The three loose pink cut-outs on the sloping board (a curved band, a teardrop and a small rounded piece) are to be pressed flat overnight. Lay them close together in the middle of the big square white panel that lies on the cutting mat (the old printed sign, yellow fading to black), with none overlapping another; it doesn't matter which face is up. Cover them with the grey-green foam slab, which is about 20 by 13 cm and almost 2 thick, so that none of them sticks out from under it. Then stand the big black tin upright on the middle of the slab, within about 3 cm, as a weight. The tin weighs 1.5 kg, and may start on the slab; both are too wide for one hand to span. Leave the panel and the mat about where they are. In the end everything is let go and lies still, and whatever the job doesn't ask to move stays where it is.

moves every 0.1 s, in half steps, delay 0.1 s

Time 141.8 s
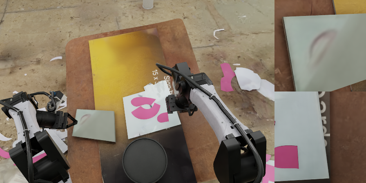C556 R535689355499598521599498512065 L428699346555579527583449478054

R329500463505498533495
R331502463503500532495
R333506461501500532500
R337516464499500530500
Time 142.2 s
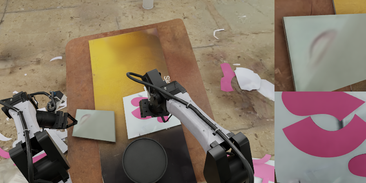C556 R505689351481594528597514518060 L428699346555579527583449478054

R336528466498498528500
R354534469496500526500
R367528478498500524500
R403516487498502520500
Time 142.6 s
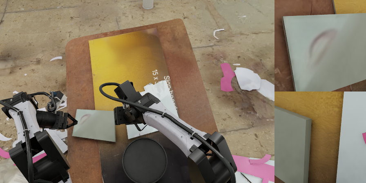C556 R477694346465589528593529522059 L429699345555579527583449478054

R430512494499502514500
R460504498499502510500
R476498502499502506500
R484494501
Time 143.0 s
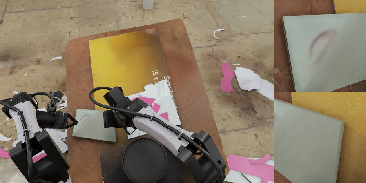C556 R470697345462588528592533522059 L429699345555579527583449478054

R484494501
R486496499
R486496499
R488498497
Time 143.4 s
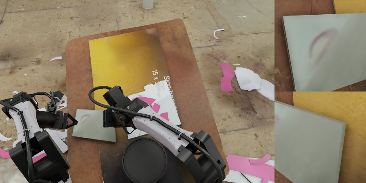C556 R469696345461588529592534521059 L429699345555579527583449478054

R490498499
R494500499
hold
hold
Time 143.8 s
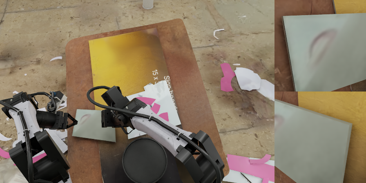C556 R468696345460587528591535521059 L429699345555579527583449479054

hold
R504514502 L502520504
R503528506 L503536508
R507538507 L505546508
R514544499 L507542507
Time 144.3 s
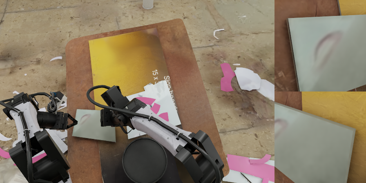C556 R466696347458586530590537522059 L428702347554579529584451478054

R518548498495500493500 L510544503494500497500
R518546500496500496500 L512546501492500495500
R518546500496500496500 L514546499490500495500
R520546496495500493500 L516546501492502495500
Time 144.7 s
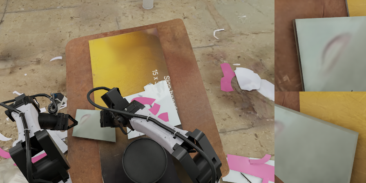C556 R466700347458585530590537522059 L427705347553579531585452479054

R520544496495500493500 L516548501492502495500
R518542498497500494500 L516550499490502495500
R518540498497500494500 L516550499490502495500
R520536498497500494500 L516548499491502493500
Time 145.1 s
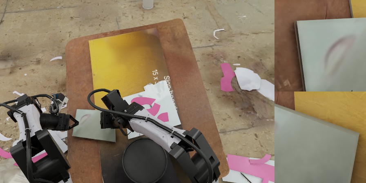C556 R465703347458586530590537522059 L428706348552579531585452478054

R520532498497500494500 L514546497491502493500
R520526498497500494500 L512542497491502493500
R520524496497500494500 L512542495491502493500
R518524496496500496500 L514542495491502493500
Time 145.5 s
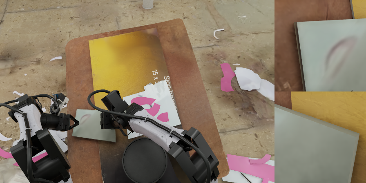C556 R465704347458586529590537522059 L428707348552579531585452478054

R518522496 L514542495491502493500
R516518497 L512536497492502495500
R512510501 L508520499494502497500
R508504505 L502506500
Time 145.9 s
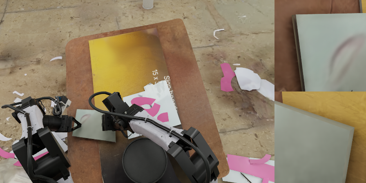C556 R467707346460587528591535522059 L430712348555579527584449480054

R504500502
L496498504
L496498504
L496498504
L496496504
L496496504
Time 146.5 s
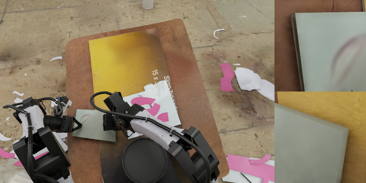C556 R468707347460587528591535522059 L430713348555579527584449480054

hold
hold
hold
hold
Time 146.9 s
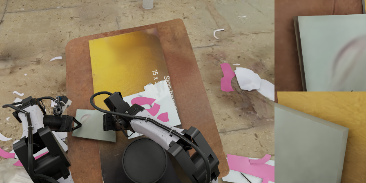C556 R468707347460587528591535522059 L430712348554579527584450479054

R488500499 L514500497
R474502498 L526498498
R453494486497494506500 L550492500501502490500
R434482474497488514500 L568484502504504480500
R417466459496480522500 L580476505504506474500
R414464452494478526500 L582474505507506470500
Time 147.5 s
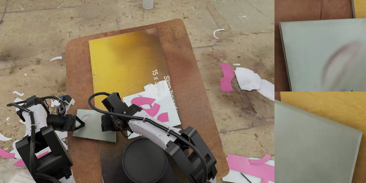C556 R466708346459587527591535522059 L433712349556578527583448479055

R412462450494478526500 L584472507507506470500
R410450452496478528500 L582462509511506471500
R410436454497478530500 L581450513515508471500
R408424456499478532500 L581434515516508473500
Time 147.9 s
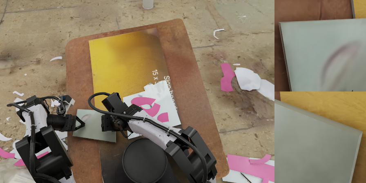C556 R466708346459587527591535522059 L433712349556578528583448479055

R408410456501476532500 L579420517520508476500
R407400458503476534500 L577408519524508478500
R405388460505476537500 L576398521526508480500
R405390460505476537500 L577408519524508478500
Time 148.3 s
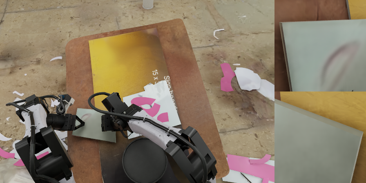C556 R466708346459587527591536522059 L433709349555578529584450477056

R405390460505478537500 L579426517520508476500
R407392460505478537500 L579442513516508473500
R407392460505478535500 L579448511514510473500
R407392460505478535500 L579448511514508473500
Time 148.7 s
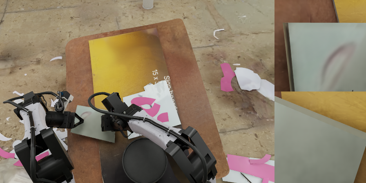C556 R466708346459587526591536522059 L433705350553578532585453475056

R407392460507478535500 L579448511514508473500
R407390460507476535500 L579448511514508473500
R407392460507476535500 L579448511514508473500
R407390462507476535500 L579446511514508473500
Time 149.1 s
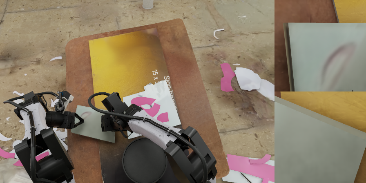C556 R466708346459587526591536522059 L433705350553578532585453475056

R407392460507476535500 L577446511514508473500
R407390460507476535500 L579446511515508471500
R407390460507476535500 L579446511514508473500
R407392462507476535500 L579446511514508473500
R407392460507476535500 L579446511513508471500
R407390460507476535500 L579446511513508471500
R407392460507476535500 L577446511514508473500
R407390462507476535500 L577446511514508473500
R407392462507476535500 L579446511512508473500
R407392460507476535500 L579446511513508471500
R407390462507476535500 L577446511514508473500
R407390460507476535500 L577446511514508473500
R407390460507476535500 L579446511512508473500
R500500500500500500500 L500500500500500500500
hold
R494496497 L504498500
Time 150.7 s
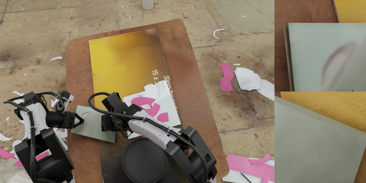C556 R466708346459587526591536522059 L433706350553579532585453475056

R492494495 L506496503
R492496495 L504496500
R494496495 L504496500
R494496495 L504496502
R502494496502508500500 L491498493494506497500
R510492497504514500500 L479500484490510497500
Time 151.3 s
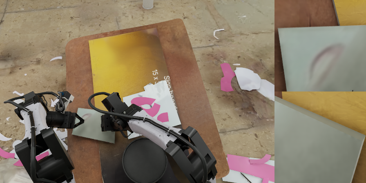C556 R466708346458587526590537522059 L434705349555579529584451476056

R512490497504516500500 L473504490494512499500
R508488497504512498500 L472514496500508504500
R508488497502510496500 L470518499503504506500
R506488497502508496500 L476520500
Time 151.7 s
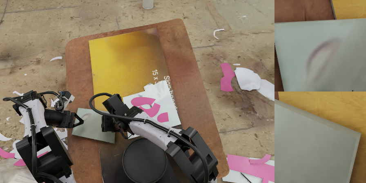C556 R466709346458586528591537519059 L433706349557578524581448474056

R506488497502506498500 L482522500
R506488497502506498500 L486522501
R506488497 L490522497
R502488498 L495526493
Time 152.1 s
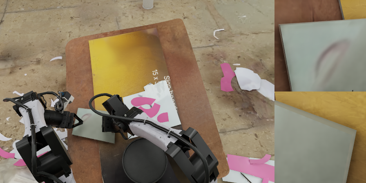C556 R467709346460587529592536517059 L432708350556579525582450473056

R498488500 L497530492
R496488502 L499528488
R496488502 L499524488
R496490502 L499518488
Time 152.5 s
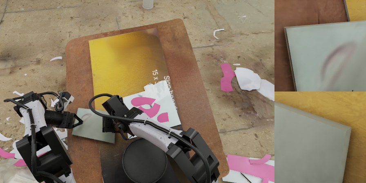C556 R467708345461587530592536516059 L431709351556579526582451472056

R496494502 L499518488
R496496500 L499518488
R498496500 L499514490
R498496500 L497508494
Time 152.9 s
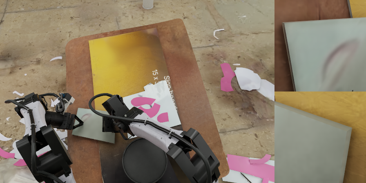C556 R467708345461587530592536516059 L432711350556579524582450473056

R498498500 L496504498
R498498500 L496502498
L496502498
hold
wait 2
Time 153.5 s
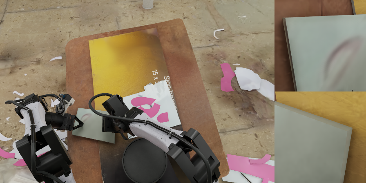C556 R467707345461587531592536516059 L431711349556579524582450473056

hold
hold
R492502505 L510500497
R483506507 L522500496
R464498497500496504500 L540490500501502492500
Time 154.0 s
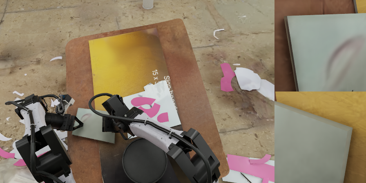C556 R467707345460586531592536517059 L431712349556579525583451473055

R449492485497490510500 L556486501499504486500
R442496473493486513500 L568480506500506480500
R433496466490482519500 L582476509500506474500
R432478470494482522500 L579458513506506476500
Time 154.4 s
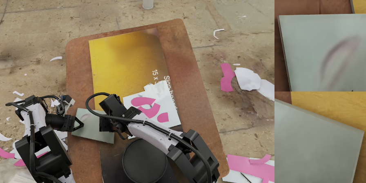C556 R464705345459586531591537518059 L432712349557578526582450473055

R432460474496482524500 L579442517512508479500
R430442474500482526500 L576422521516508481500
R428424476502482528500 L574402525520508484500
R426408477505482531500 L572384528525508486500
